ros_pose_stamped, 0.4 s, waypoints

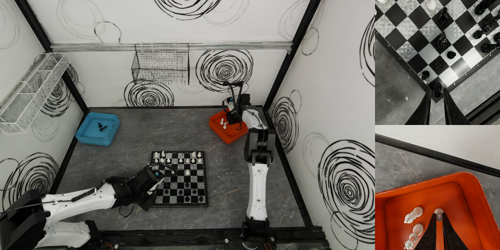R 618 -327 37, 54 19 -82, 32 -95 0, 10. L 165 96 49, 27 -23 -94, -65 -76 0, 23. Camera -135 -55 896, 64 -2 -77, -2 -100 0
right_pose: {position: {x: 0.6184, y: -0.3267, z: 0.0371}, orientation: {x: -0.941, y: -0.156, z: -0.297, w: 0.050}}
right_gripper: {position: 0.0100}
left_pose: {position: {x: 0.1646, y: 0.0958, z: 0.0491}, orientation: {x: 0.922, y: -0.342, z: 0.168, w: 0.063}}
left_gripper: {position: 0.0229}

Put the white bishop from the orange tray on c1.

right_pose: {position: {x: 0.6179, y: -0.3240, z: 0.0773}, orientation: {x: -0.940, y: -0.160, z: -0.296, w: 0.051}}
right_gripper: {position: 0.0063}
left_pose: {position: {x: 0.1656, y: 0.0984, z: 0.0843}, orientation: {x: 0.924, y: -0.342, z: 0.162, w: 0.060}}
left_gripper: {position: 0.0240}
